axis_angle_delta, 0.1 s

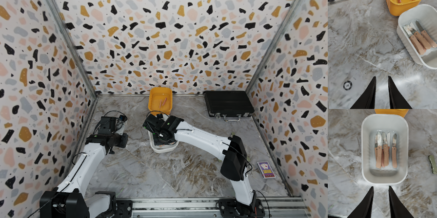R 287 60 147, 39 5 -92, 19 -98 3, 32. L 298 269 139, 54 -15 -83, -26 -96 0, 26. Camera -126 67 871, 65 -1 -76, -1 -100 1

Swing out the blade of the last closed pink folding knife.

right position: 0.0 0.0 0.6; rotation: 0.81 -0.59 -0.06 0.9; gripper: 3.2
left position: 0.0 0.0 0.0; rotation: -0.07 -1.00 0.06 0.1
